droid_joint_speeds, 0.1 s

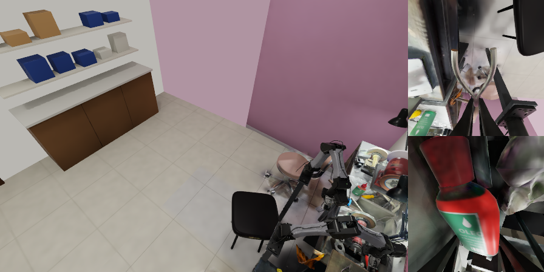R joints 24 139 115 -50 -3 111, 481 -83 21, 22 16 -96, -97 -3 -23, 60. L joints -55 96 67 -67 -5 30, 166 108 82, 1 16 -99, -100 -9 -2, 10. Camera -104 -964 1348, -44 58 -68, 80 60 0

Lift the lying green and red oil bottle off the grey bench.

[0.00, -0.02, -0.08, 0.08, -0.04, 0.00, 0.35, 0.34, -0.48, -0.57, 0.13, -0.02, 0.36, 1.00]
